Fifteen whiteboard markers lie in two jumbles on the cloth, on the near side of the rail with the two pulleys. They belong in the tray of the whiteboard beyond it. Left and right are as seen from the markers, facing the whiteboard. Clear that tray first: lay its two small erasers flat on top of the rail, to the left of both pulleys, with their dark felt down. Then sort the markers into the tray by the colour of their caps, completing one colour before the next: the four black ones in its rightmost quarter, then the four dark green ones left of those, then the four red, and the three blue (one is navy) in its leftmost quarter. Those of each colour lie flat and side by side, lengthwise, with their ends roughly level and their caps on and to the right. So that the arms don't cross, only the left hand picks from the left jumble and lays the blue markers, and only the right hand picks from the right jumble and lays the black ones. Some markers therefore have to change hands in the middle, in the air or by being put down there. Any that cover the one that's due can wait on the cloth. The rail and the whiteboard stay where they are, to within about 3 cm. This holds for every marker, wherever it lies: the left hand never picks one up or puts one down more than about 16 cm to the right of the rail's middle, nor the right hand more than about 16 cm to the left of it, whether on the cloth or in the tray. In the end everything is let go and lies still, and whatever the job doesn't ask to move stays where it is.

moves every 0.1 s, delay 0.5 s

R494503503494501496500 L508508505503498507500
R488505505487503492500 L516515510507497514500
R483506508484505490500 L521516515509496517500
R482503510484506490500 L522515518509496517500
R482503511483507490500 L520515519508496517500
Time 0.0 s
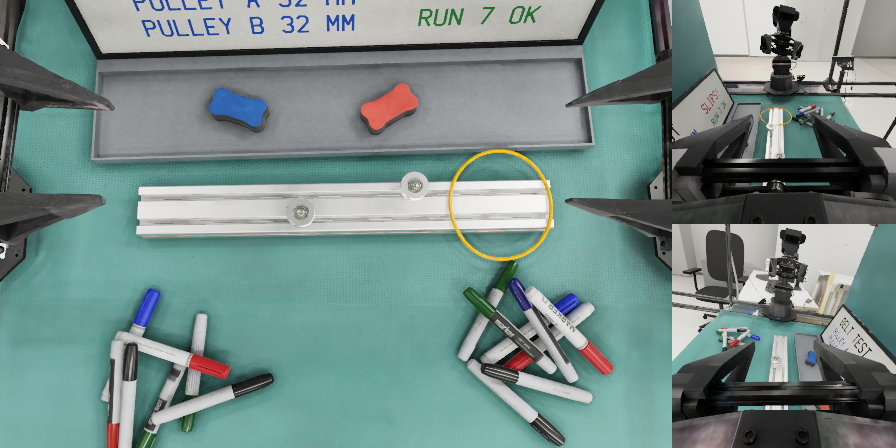C579 R539595285400507501500484599067 L456594283600505498498499400066

R482503511482507491500 L519515520508497517500
R483503511483508491500 L517516520508498518500
R483504512483508491500 L516517520507498518500
R484503512483509492500 L514516521506498517500
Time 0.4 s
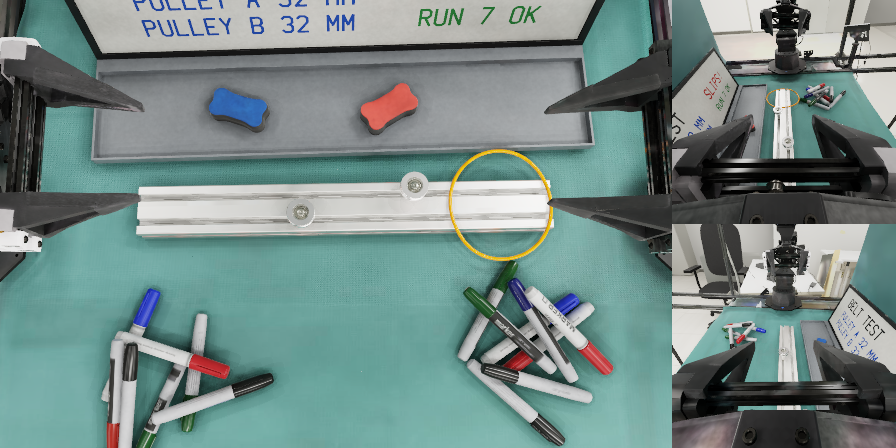C579 R535600287402521503504503600067 L462603287596528503501508400066

R484504512483509492500 L513517521505499517500
R484504513484510492500 L511517521505499517500
R485504513484511492500 L510517522504499518500
R485503513485511492500 L508517521504500518500
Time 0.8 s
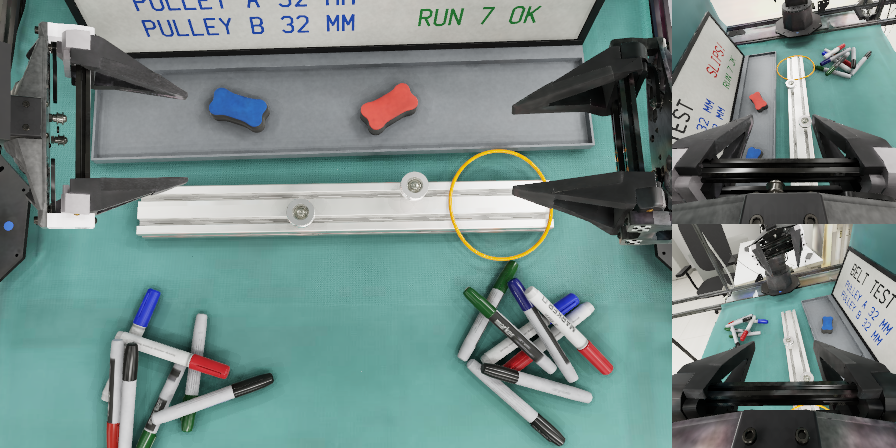C579 R530603290406533506513521597067 L467611293588548508500517401066

R485504513487511492500 L507517522503501517500
R486505514487511492500 L505517522502501517500
R487505514487512492500 L504517522502501517500
R488505515486513493500 L502516522501501517500
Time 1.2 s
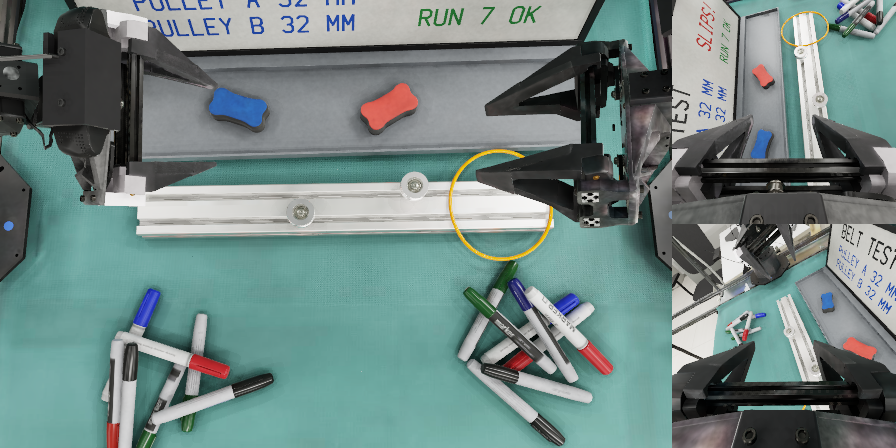C579 R526608293412546508529540587067 L470620299573567511495522403066

R488505514487513493500 L501516521500502517500
R488506515487513493500 L499515520499502516500
R488506515487513493500 L499513519499502514500
R489507516487514493500 L498510516499501512500
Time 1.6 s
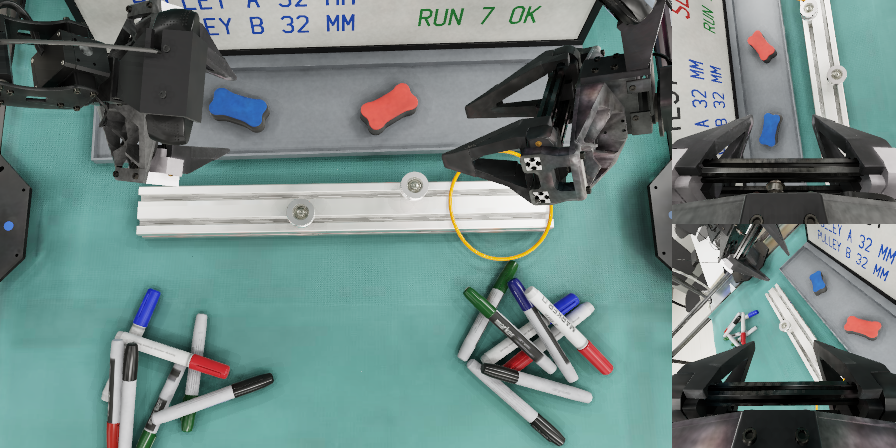C579 R521614297421560510548552570067 L471631307552584512486522404066

R490506515487515493500 L499507515499501510500
R490506515488515493500 L499505514499501509500
R491506515489515493500 L499504513498501508500
R492507516489516493500 L499502512498501506500
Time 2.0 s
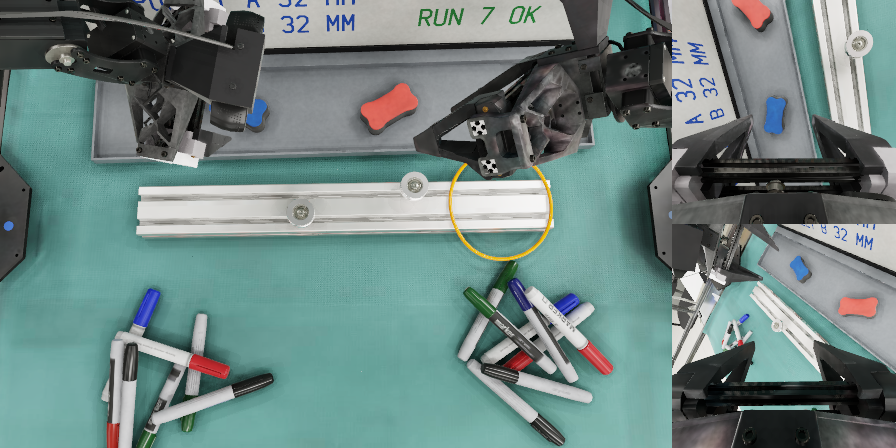C579 R519619300429569511563556554067 L470638312535593510479518404066

R492507516490516493500 L499500510498501505500
R493507516490516493500 L499499509499501504500
R493507517490517493500 L500498508499501504500
R494507517491517493500 L501497508499501503500
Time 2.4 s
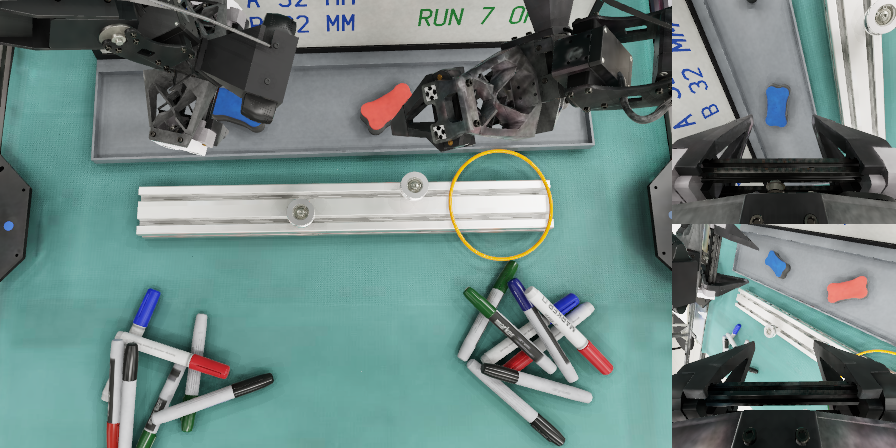C579 R516624303439579510577556530067 L468644316520598507475512404066

R494507516491517493500 L500497508499501502500
R495507516492517493500 L500496508499500502500
R496507516492518493500 L501496507499500502500
R496507516492518493500 L501495507499500502500
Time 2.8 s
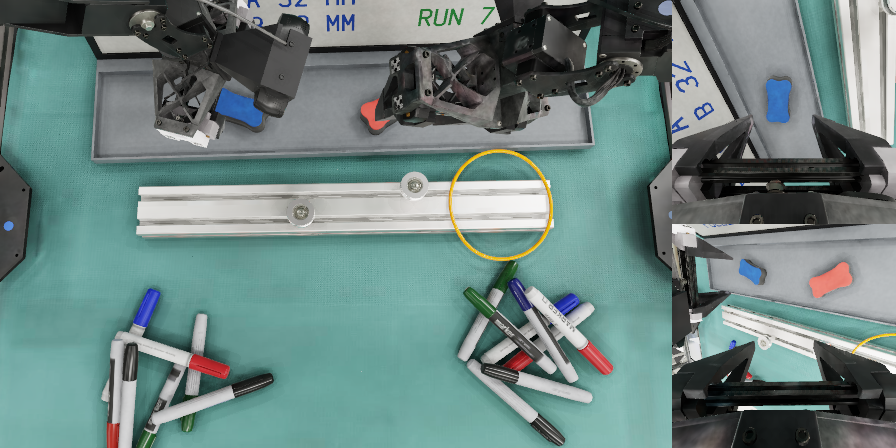C579 R515631307452587510588548501067 L466648318510599503472506404066

R497508517493518493500 L501495507499501501500
R498507517493518493500 L500495507499501501500
R498507516493519493500 L500495507499500501500
R499507516494519493500 L500496507499500502500
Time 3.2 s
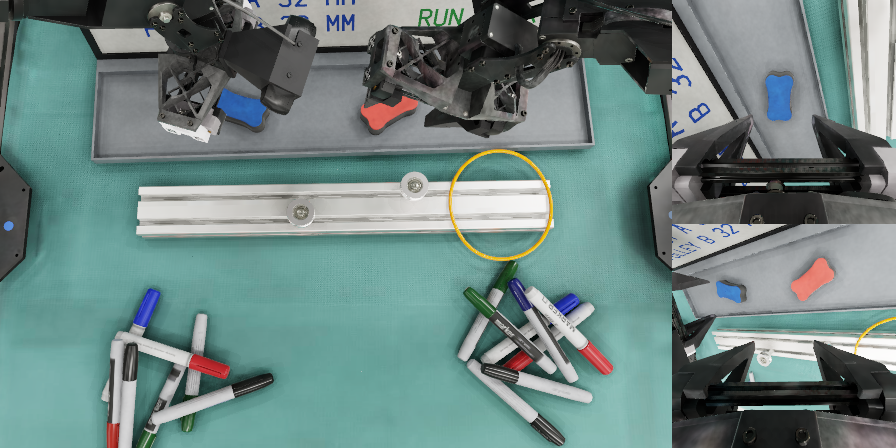C579 R514637310465593508590536475067 L465650320504600501470502405066

R499507515494519492500 L501495507499500502500
R500507516495519492500 L501494506
R501507516495519492500 L502492505
R500501512498512496500 L502491504
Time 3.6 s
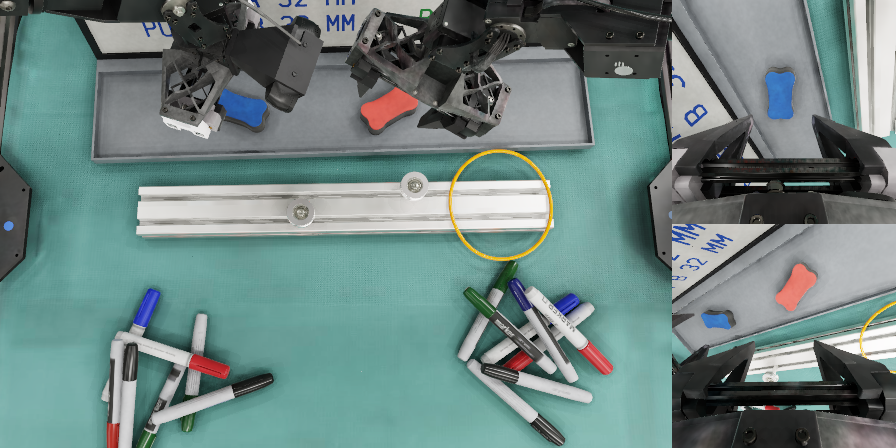C579 R514642313476597505586524454067 L464652321500600499469499405066

R500500512499511496500 L503490504
R500500511498512496500 L503490504
R501500512498512496500 L503490504
R501496511499508498500 L503490504
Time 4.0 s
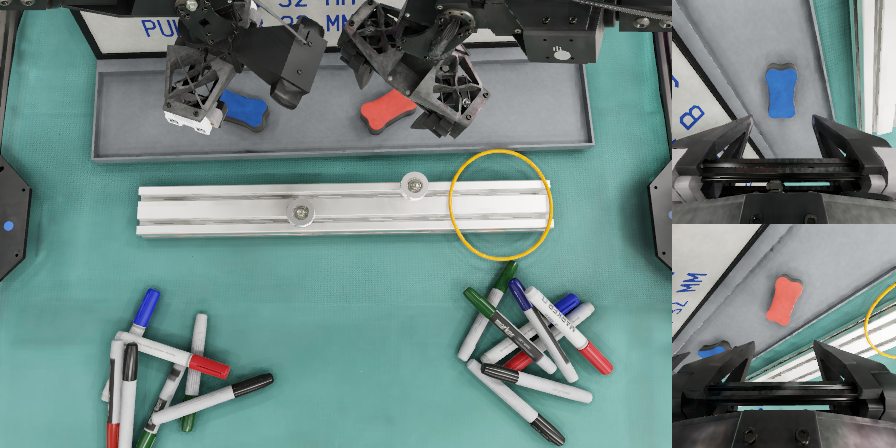C579 R515649317490599501573508432067 L464653322496600498469497405066

R500495509500507498500 L502491503
R500496508500507498500 L502492502
R500497509500508498500 L503493500
R501497510500508498500 L501495500
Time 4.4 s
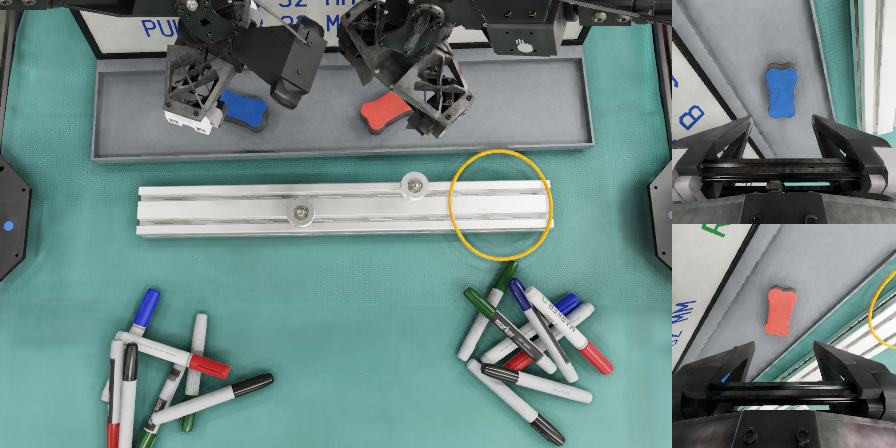C579 R515652318496600499563501423067 L464653322496600498469497405066

R501495510500508498500 L501498500
R500493509500505499500
R499491507
R499490506
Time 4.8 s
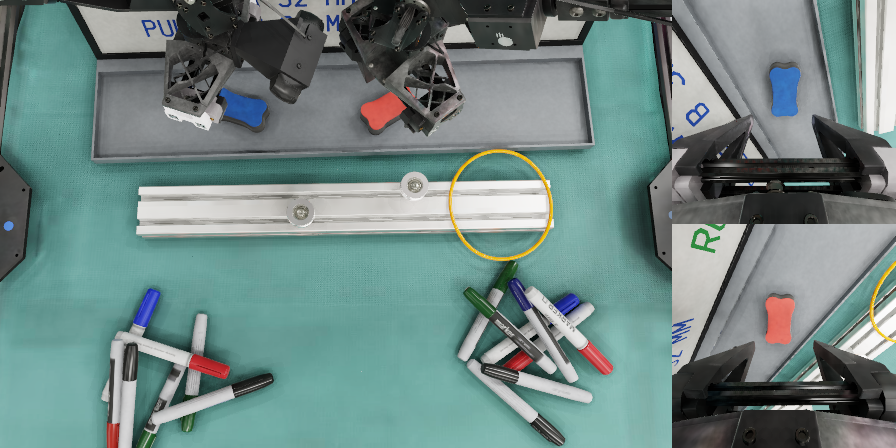C579 R516654319501600497556497417067 L464651323498600498469498405066

R499490505
R499489505
R499489505
R500491505
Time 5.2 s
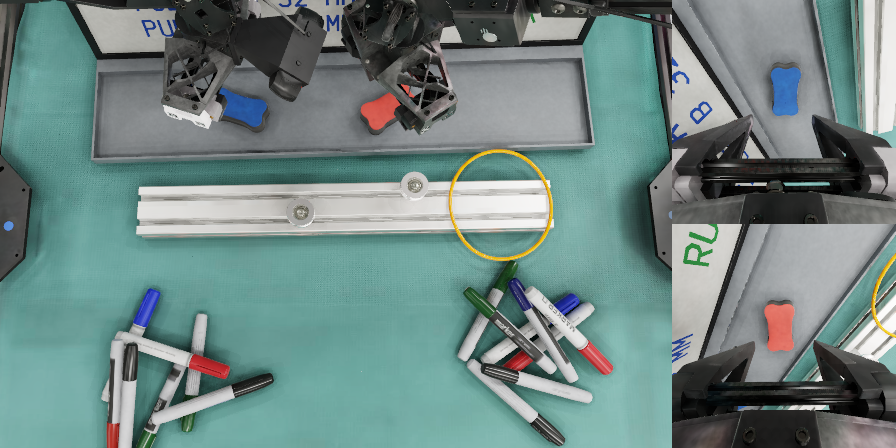C579 R516655320504600496552494415067 L464651323498600498469498405066

R499491504
R499492502
R499495501
R499497500
hold
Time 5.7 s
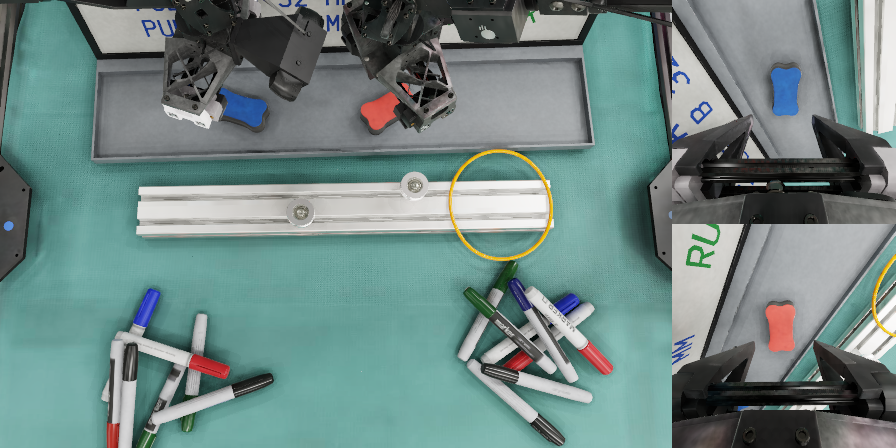C579 R516655321504600496551494414067 L464651323498600498469498405066

hold
hold
hold
R503515500500500499490 L500506498500501501490
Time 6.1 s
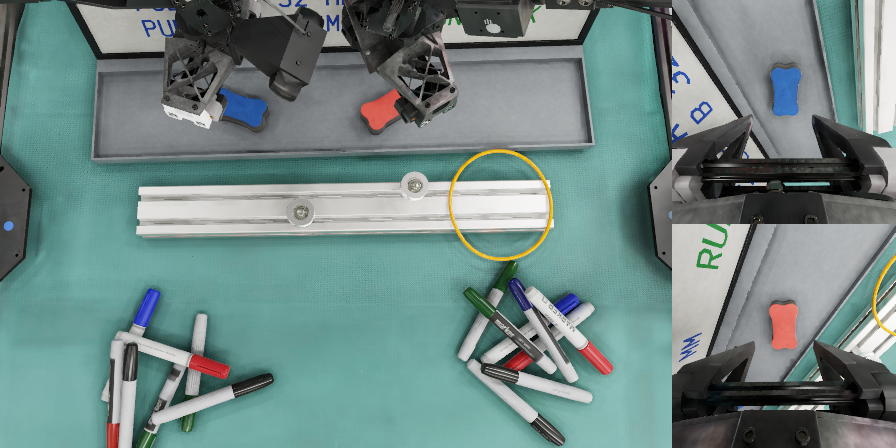C579 R516653321502600497551496414067 L465651323498600498469498405066

R505529499500500498490 L501510496500501501490
R507540498499500496494 L501514494499501502493
R508541497498500495500 L501523492498501503500
R508536497498500496500 L501530489498502504500
R507529497499500497500 L500531490498501504500
R506525496 L497530491499501504500
R506521497 L495526494499500503500
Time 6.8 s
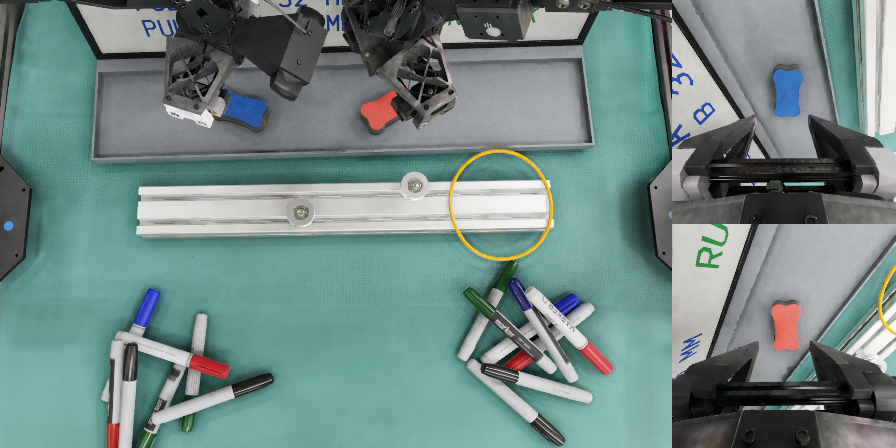C579 R516658322502600497551497414057 L465651323499600499469499405056

R506520497499500497500 L495522495499500503500
R507517497499500497500 L494519495499500503500
R507515497499500497500 L494517494499500503500
R504510498499500498500 L494514494499500503500
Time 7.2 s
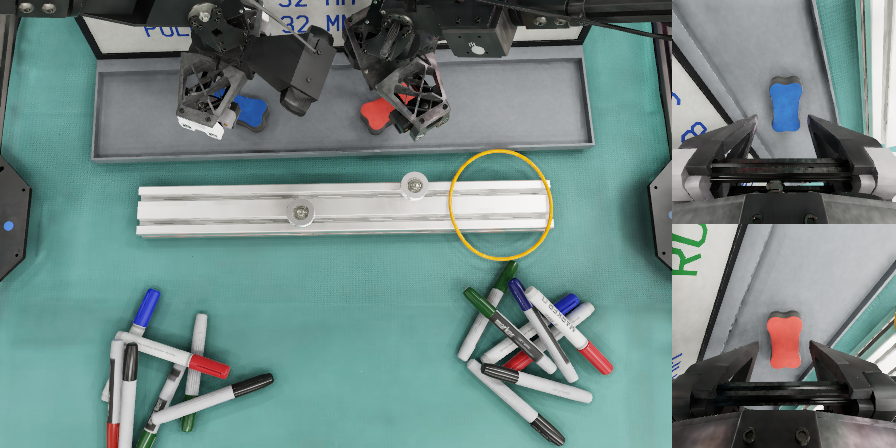C579 R516665322502600497551496414057 L467659322498600498467498406056

R502506499500500499500 L494512494499500503500
R501504499500500500460 L497508495499500502500
R500502499500500500460 L499505497499500501500
R501502498499500499460 L500503497500500501460
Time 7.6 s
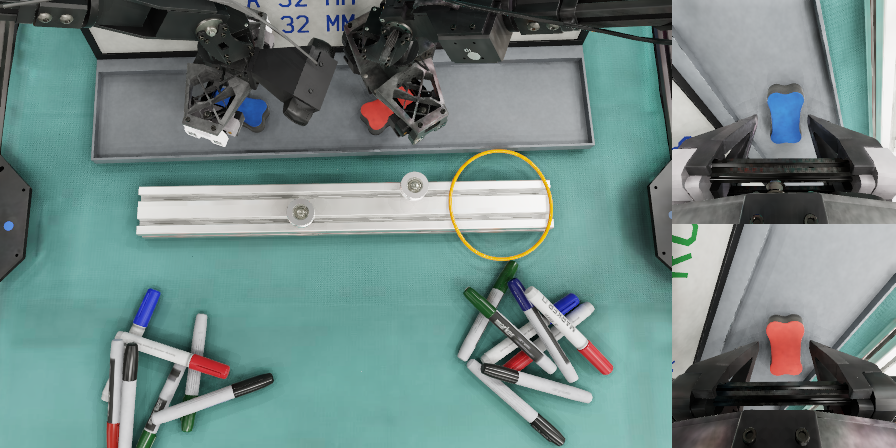C579 R516667322502600497551497414057 L467662322498600499467498406056

R501502498499500499471 L500501497500500500460
R501498499500500500471 L500502497500500501460
R501495499500500500472 L501501497500500501471
R501485499 L500498497500500501472
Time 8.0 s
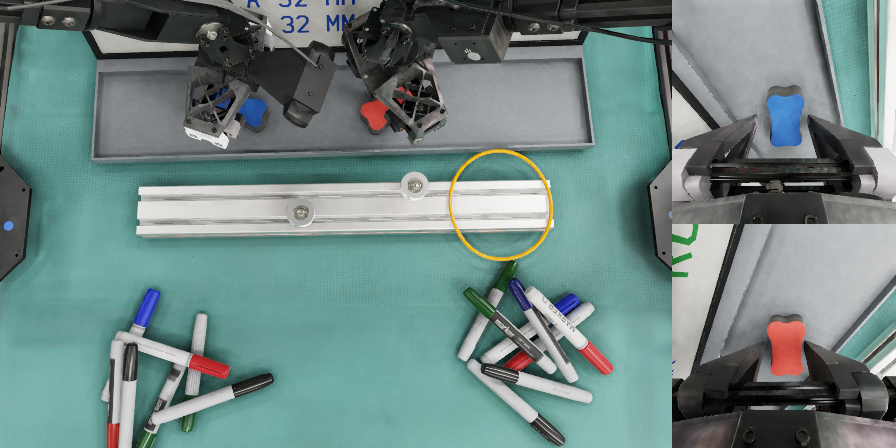C579 R516667322502600498551497414031 L467663322499600499467498406056

R501477499 L500494497500500501472
R500469499 L501484497
R499464499 L502475497
R499476499 L502475497
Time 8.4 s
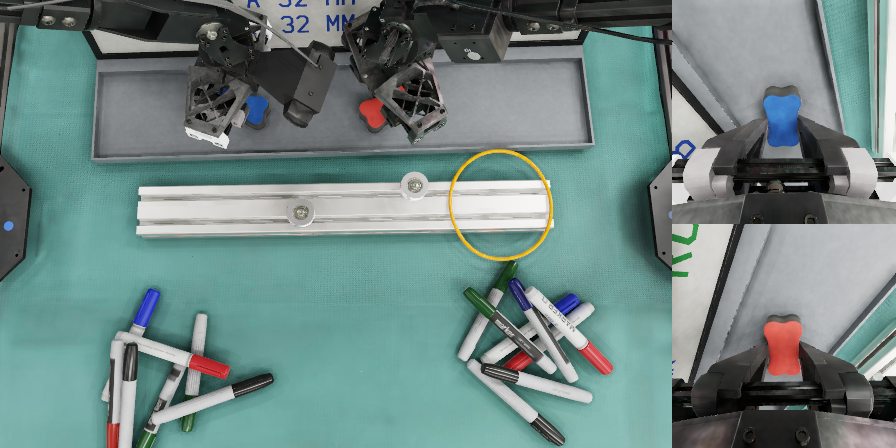C579 R516665322502600497551497414030 L467663322498600499467498406028

R500489499 L502480498
L501485497
L501488497
L501489497
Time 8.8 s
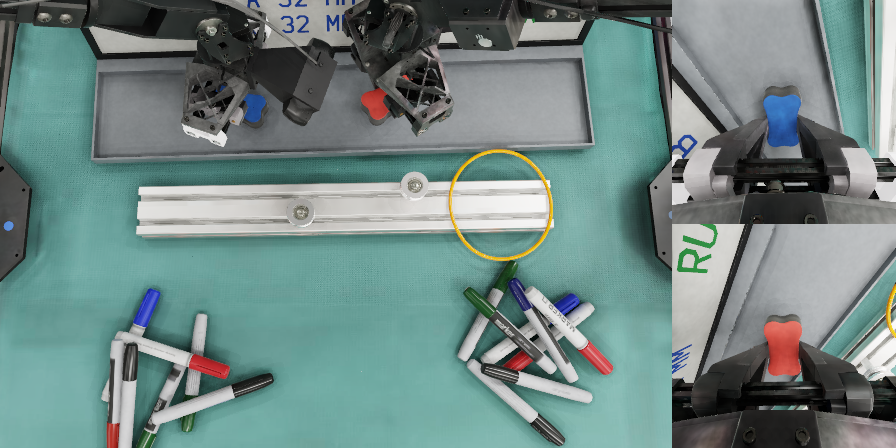C579 R516656322502600497551497414030 L467659322497600499467498406028

L502490497
L502489498
L502491498
L502494498
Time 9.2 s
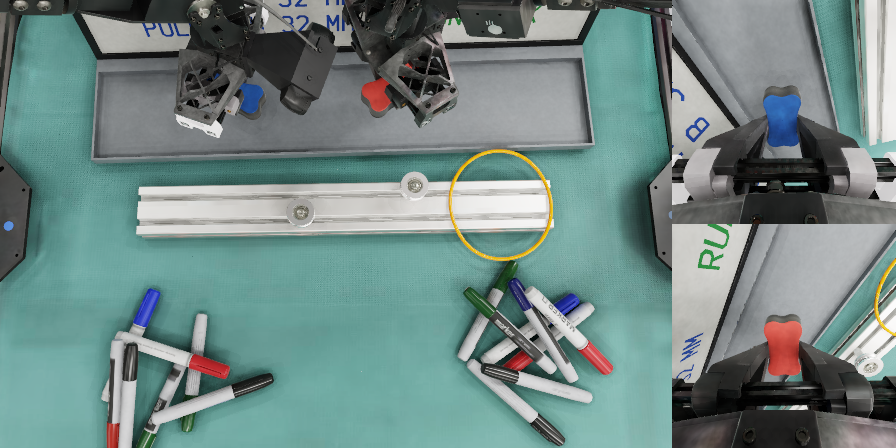C579 R516654322502600497551497414030 L467654322497600499467498406028

L502497498
L502498497
L502498498
L501498497
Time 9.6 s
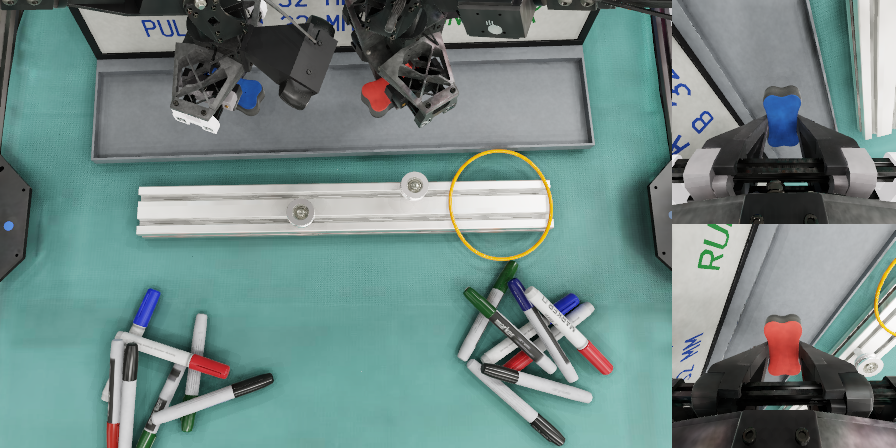C579 R516654322502600497551497414030 L467650322497600499467498406028

L502498498
hold
hold
hold
hold
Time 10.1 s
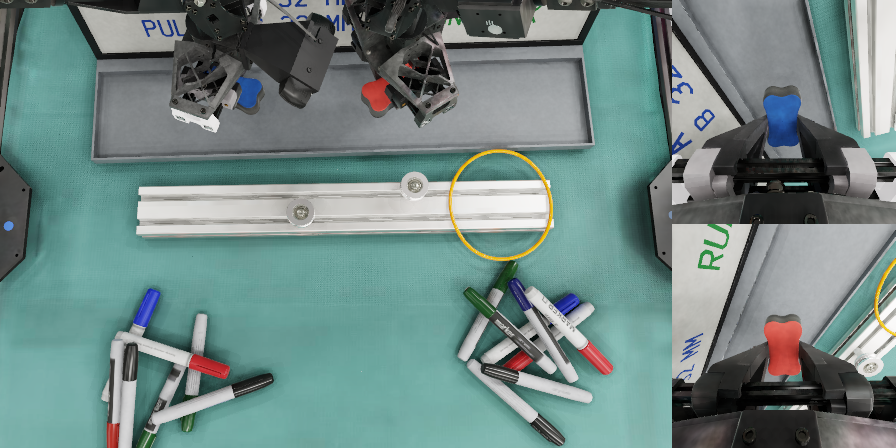C579 R516654322502600497551497414030 L467650321497600499467498406028

L493494488500496500490
L486487477499492500490
L484486473499493500490
L480492469499493501490
L477496466499492501490
L475498464499492501490
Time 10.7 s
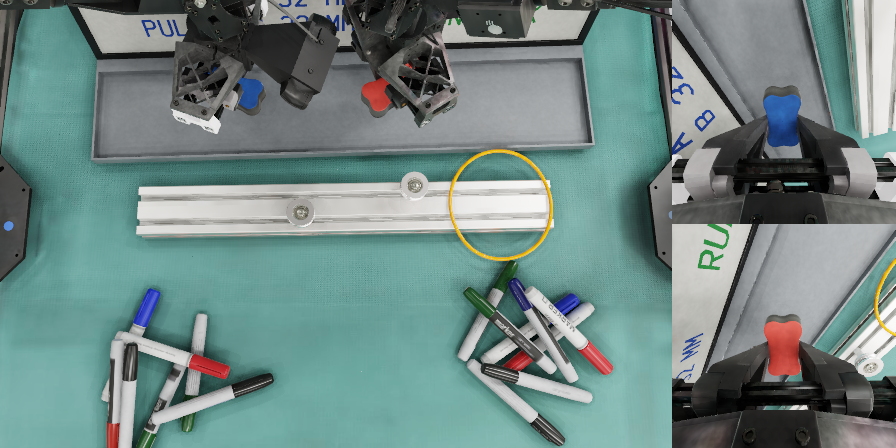C579 R516654322502600497551497414030 L467649321498600499469499405028

L475501463499492501490
L475505463500492502490
L475507464500493502490
L476516467500492502490
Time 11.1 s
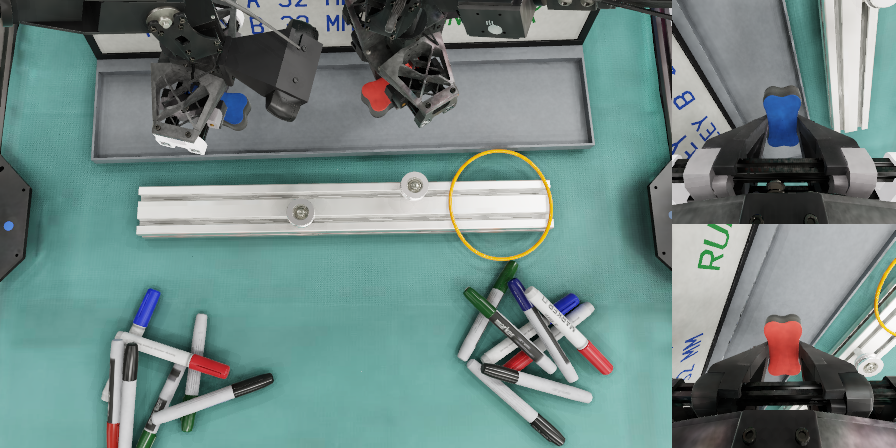C579 R516654322502600497551497414030 L461643309500600499481499402028

L476524470499491503490
L478526475499492503490
L482530483500495503490
L486533490500497503490
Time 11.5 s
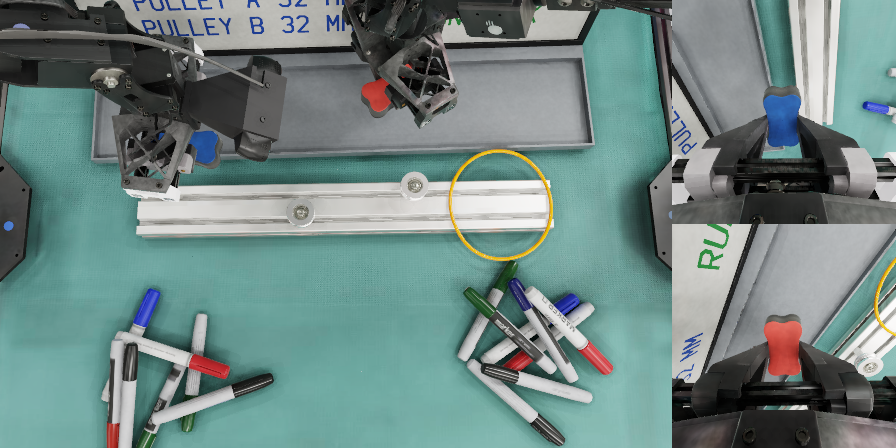C579 R516654322502600497551497414030 L454643296500600499492500400028

L488532496500499504490
L489529499500500505490
L490524500500500505490
L491521500500500504490
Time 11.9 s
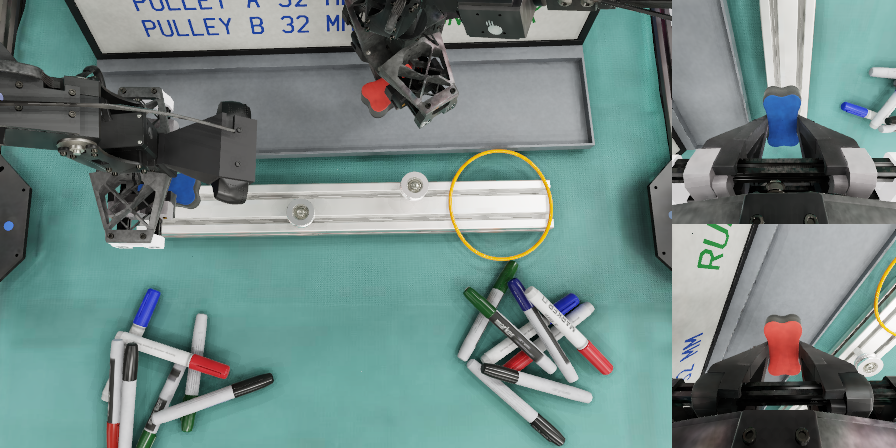C579 R516654322502600497551497414030 L450648288500600499501499400028

L491518500500500504490
L491516500500500504490
L492513500500500504490
L493511500500500504490
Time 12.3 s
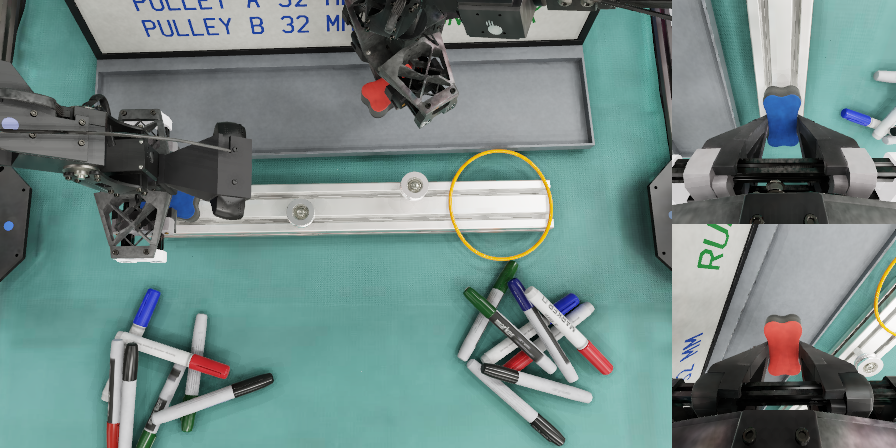C579 R516654322502600497551497414030 L449655287500600499502499400028

L494509500500500503490
L497507500
L497505500500501502524
L497505500500501502524
